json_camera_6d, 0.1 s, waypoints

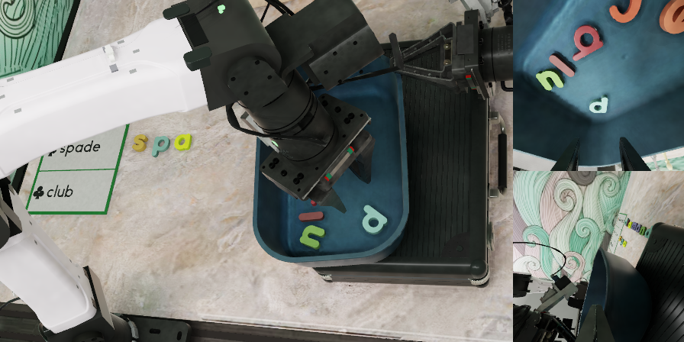R 162 -119 773, -91 3 42, 42 20 89, 0. L 96 19 726, 50 53 69, 64 -76 12, 36. Camera 779, -36 -43 -83
{"right": {"position": [0.162, -0.119, 0.773], "rotation": [0.060, -0.979, 0.197, 0.418, 0.204, 0.885], "gripper": 0.000}, "left": {"position": [0.096, 0.019, 0.726], "rotation": [-0.582, -0.383, 0.717, 0.644, -0.756, 0.119], "gripper": 0.036}}

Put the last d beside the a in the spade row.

{"right": {"position": [0.162, -0.119, 0.773], "rotation": [0.059, -0.979, 0.196, 0.417, 0.203, 0.886], "gripper": 0.000}, "left": {"position": [0.115, 0.035, 0.742], "rotation": [-0.537, -0.391, 0.747, 0.656, -0.750, 0.079], "gripper": 0.036}}
